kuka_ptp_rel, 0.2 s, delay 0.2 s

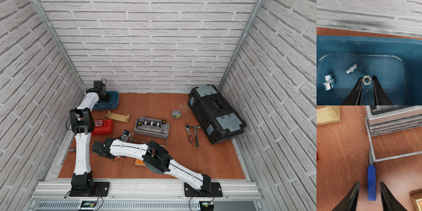R joints 74 149 132 -74 35 96, 233 146 40, 54 -17 -83, -37 -93 -5, 41. L joints 5 151 134 -41 -1 -1, 631 365 38, 53 6 -84, 9 -100 -2, 16. Camera -123 -59 886, 64 0 -77, 0 -100 1

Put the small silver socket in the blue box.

R: PTP_REL {A1 -0.04, A2 -0.20, A3 -0.32, A4 0.21, A5 -0.02, A6 -0.05}
R: GRIP(41.3)
L: PTP_REL {A1 -0.03, A2 -0.15, A3 -0.33, A4 0.23, A5 -0.01, A6 0.01}
L: GRIP(10.6)
